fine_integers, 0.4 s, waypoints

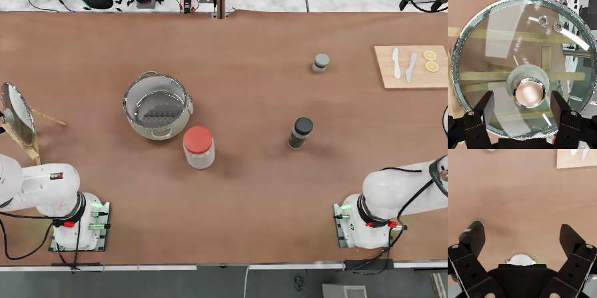R 503 -571 489, 0 1 -100, -7 -100 -1, 88. L 277 781 203, 63 -57 -53, 39 -35 85, 70. Camera -223 -5 1148, 39 0 -92, 0 -100 0
50301,-57132,48944,-31313,1024,-11,8782,27663,78055,20298,19772,8785,4884,7005

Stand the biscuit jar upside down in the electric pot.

51368,-46328,49573,-31493,2002,-1093,8788,24525,80870,24126,19757,8722,4825,7044
